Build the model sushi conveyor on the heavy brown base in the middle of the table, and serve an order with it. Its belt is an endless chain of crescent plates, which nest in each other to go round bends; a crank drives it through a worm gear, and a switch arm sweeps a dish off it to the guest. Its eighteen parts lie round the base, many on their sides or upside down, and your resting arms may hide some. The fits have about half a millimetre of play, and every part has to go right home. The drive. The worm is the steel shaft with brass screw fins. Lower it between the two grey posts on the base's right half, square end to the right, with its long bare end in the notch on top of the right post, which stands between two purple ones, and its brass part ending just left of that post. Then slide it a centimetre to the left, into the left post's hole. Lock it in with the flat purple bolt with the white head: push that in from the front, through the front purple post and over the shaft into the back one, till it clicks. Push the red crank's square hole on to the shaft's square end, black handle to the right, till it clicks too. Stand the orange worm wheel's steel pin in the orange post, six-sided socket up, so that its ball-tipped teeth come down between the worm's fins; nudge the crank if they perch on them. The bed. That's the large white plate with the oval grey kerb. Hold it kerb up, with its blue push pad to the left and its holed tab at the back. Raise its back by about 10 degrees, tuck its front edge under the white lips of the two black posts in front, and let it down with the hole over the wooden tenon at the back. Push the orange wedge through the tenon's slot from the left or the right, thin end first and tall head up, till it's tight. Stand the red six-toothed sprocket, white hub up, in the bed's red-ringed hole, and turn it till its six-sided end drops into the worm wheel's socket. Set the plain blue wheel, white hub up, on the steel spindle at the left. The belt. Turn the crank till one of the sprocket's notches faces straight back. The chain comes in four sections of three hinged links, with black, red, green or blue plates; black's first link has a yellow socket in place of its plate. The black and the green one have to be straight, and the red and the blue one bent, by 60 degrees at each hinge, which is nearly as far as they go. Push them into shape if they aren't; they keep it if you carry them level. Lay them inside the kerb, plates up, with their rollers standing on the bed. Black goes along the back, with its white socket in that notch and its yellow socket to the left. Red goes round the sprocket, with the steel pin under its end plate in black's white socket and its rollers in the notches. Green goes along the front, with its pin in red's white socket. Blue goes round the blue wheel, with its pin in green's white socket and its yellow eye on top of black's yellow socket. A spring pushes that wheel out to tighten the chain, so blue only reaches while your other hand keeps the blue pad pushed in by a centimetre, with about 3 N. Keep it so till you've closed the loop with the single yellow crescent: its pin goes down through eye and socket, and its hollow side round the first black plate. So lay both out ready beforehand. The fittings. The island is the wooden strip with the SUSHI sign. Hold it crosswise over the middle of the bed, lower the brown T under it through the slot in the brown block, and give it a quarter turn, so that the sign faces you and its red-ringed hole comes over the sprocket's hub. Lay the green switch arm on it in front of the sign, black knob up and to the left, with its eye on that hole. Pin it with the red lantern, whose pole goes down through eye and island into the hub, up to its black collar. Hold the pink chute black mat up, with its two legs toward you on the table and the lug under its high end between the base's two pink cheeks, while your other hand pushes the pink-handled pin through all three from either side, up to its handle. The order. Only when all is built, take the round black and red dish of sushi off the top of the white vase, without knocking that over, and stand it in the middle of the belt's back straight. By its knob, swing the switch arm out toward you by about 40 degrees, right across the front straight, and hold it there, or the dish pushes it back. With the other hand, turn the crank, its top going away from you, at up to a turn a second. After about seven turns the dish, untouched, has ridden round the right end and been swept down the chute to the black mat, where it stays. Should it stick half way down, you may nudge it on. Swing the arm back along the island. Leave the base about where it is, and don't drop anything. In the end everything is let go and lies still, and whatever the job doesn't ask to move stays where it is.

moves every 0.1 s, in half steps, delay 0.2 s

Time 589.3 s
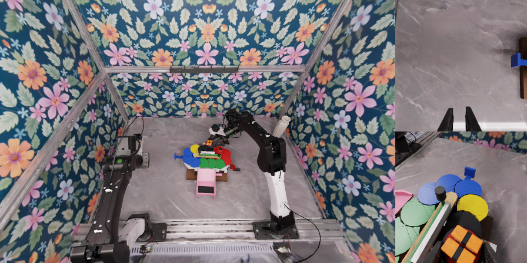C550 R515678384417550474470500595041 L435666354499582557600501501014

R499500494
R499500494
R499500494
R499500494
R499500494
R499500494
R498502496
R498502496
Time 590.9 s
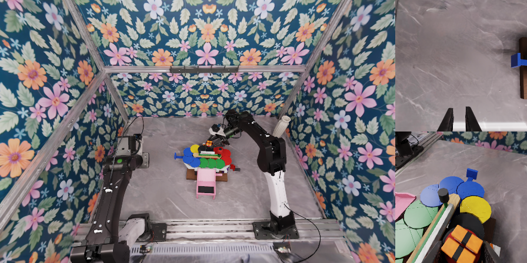C550 R515678383417549473470502595041 L435666354499582557600501501014

R497534506
R497528510
R497524512506500503500
R497520512
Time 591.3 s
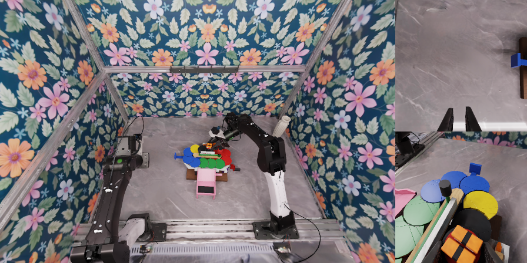C550 R515684382417549472470504595041 L435666354499582557600501501014

R497520510
R499518508
R499514508
R499510508
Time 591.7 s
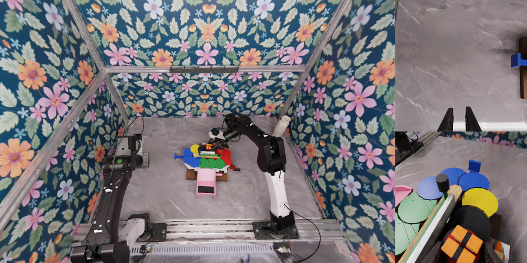C550 R515685383417548472470503595041 L435666354499582557600501501014

R499508508
R499508506
R499508506
R499508506
R499508506
R499508506
R499508506
R499506506
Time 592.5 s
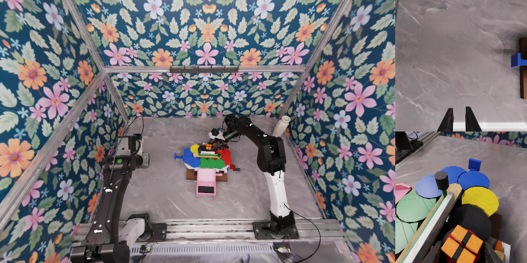C550 R515686383417548472470502595041 L435666354499582557600501501014

R499506506
R499506506
R500506504
R499506506
R500504504
R500504504
R500504504
R500504504
R500504504
R500504504
R500504504
R502502502
R502502502
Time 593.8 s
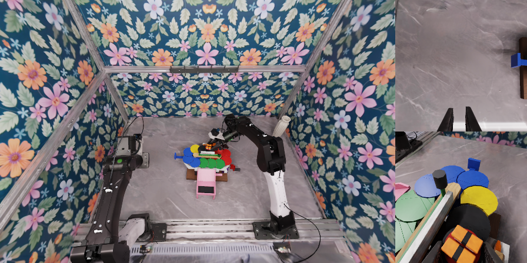C550 R515686383417548472470502595041 L435666354499582557600501501014

hold
hold
R502504502
R502502502
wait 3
R500502500
R500500500
R500500500500500500519
R500500498500500500519
R500500500500500500512
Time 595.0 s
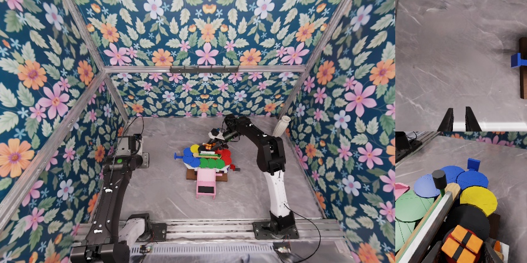C550 R515686383417548473470501595048 L435666354499582557600501501014

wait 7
R508492501 L520500504502510498500
R516484504 L539502508502520498500
R523476507 L571502516504536498500
R529466511 L596504523504550498500
